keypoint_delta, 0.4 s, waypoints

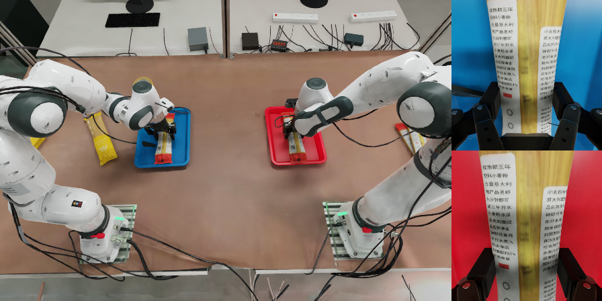R 315 1038 585, 1 100 -2, 100 0 5, 63. L -321 1039 584, -1 100 -2, 100 1 5, 63. Camera 1073, -2 90 44, 100 2 0

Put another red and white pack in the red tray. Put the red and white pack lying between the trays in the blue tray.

R491516513540499509460500505 L503515509462498503542500508
